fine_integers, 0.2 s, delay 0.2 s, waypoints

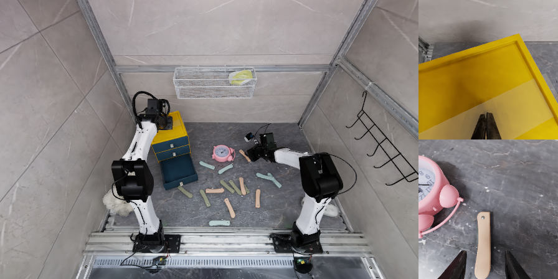R 459 -158 61, 57 37 -74, 56 -83 2, 42. L 516 305 239, 67 0 -74, -1 -100 0, 0. Camera -135 70 875, 65 1 -76, 0 -100 -1
45895,-15765,6148,-26345,-8100,-10361,4157,51578,30508,23919,29332,-90,11243,0

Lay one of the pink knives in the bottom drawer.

46104,-15529,6336,-26142,-7834,-10463,4220,51014,30543,22668,29647,-76,10516,0
